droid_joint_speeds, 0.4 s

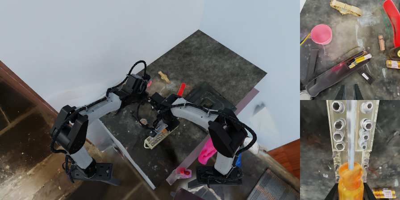R joints 48 106 75 -60 0 -85, 224 -64 66, 0 -1 -100, 73 68 -1, 31. L joints -33 99 67 -17 1 -1, 382 57 120, 53 -37 -77, -54 -84 3, 11. Camera -107 -3 936, 49 3 -87, 3 -100 -2

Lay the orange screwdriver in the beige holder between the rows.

[0.00, 0.00, -0.08, 0.10, 0.00, 0.01, 0.83, 0.00, 0.00, 0.00, 0.00, 0.00, 0.00, 0.89]
